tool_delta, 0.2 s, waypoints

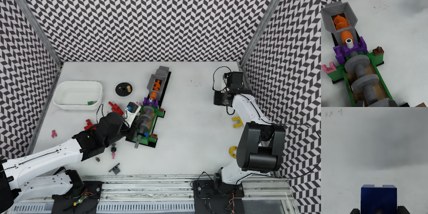R 305 769 516, 5 85 52, 100 0 -8, 33. L -85 705 367, 55 48 68, 78 0 -63, 22. Camera 880, 1 85 52, 100 -1 0

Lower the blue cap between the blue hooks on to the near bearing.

R495466467508501487467 L479505485502496500499
